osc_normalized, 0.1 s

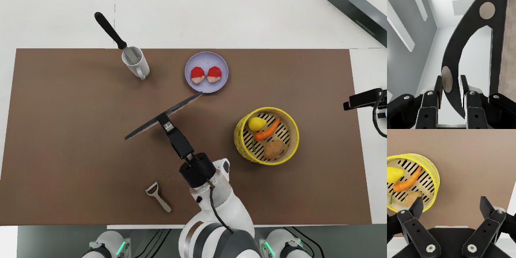R 568 -446 307, -1 -1 -100, 1 -100 1, 88. L 524 71 376, 81 54 21, 13 19 -97, 25. Camera 459 6 746, 12 0 -99, -1 -100 0

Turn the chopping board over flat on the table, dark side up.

[0.000, 0.000, 0.000, 0.000, 0.000, 0.000, -1.00, 0.001, 0.000, -0.006, 0.006, 0.002, 0.000, 1.00]
